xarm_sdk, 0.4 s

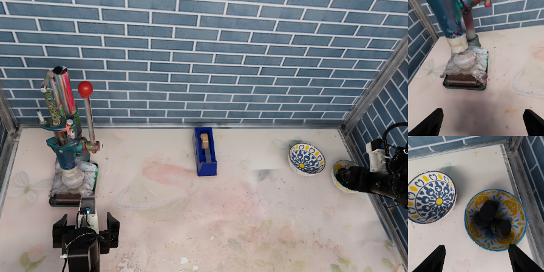R 461 -436 118, 66 -3 -75, -13 -99 -8, 75. L 385 319 88, 91 10 -40, 5 -99 -13, 96. Camera 3 194 888, 61 -19 -77, -12 -98 14
right.set_servo_cartesian([461.0, -435.6, 118.4, -174.2, -41.3, -11.1])
right.set_gripper_position(668)
left.set_servo_cartesian([384.6, 319.3, 87.9, -161.7, -65.1, -13.8])
left.set_gripper_position(850)

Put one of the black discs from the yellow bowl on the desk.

right.set_servo_cartesian([477.3, -457.9, 104.2, -169.7, -25.5, -9.1])
right.set_gripper_position(506)
